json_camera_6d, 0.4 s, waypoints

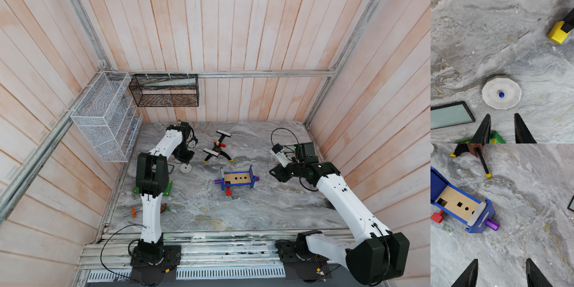R 270 115 807, -35 11 93, 81 -45 36, 51. L -162 99 973, 1 62 78, 87 39 -32, 26. Camera 880, 0 -63 -78
{"right": {"position": [0.270, 0.115, 0.807], "rotation": [-0.463, -0.884, -0.068, 0.814, -0.455, 0.363], "gripper": 0.051}, "left": {"position": [-0.162, 0.099, 0.973], "rotation": [0.499, -0.681, 0.536, 0.867, 0.386, -0.317], "gripper": 0.026}}

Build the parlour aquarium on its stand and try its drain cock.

{"right": {"position": [0.270, 0.115, 0.808], "rotation": [-0.463, -0.884, -0.068, 0.814, -0.454, 0.363], "gripper": 0.052}, "left": {"position": [-0.164, 0.105, 0.975], "rotation": [0.491, -0.672, 0.554, 0.871, 0.378, -0.312], "gripper": 0.025}}
